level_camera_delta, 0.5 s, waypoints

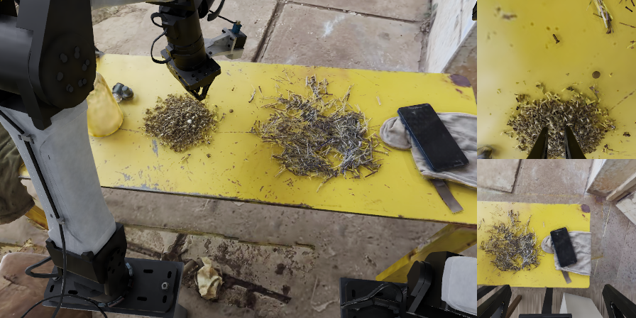R 302 245 323, 5 88 48, 99 1 -11, 95. L -105 499 452, 0 100 4, 59 4 -80, 18. Camera 551, -4 86 51, 100 5 0

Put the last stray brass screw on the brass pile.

R500500500 L552510544502474496501
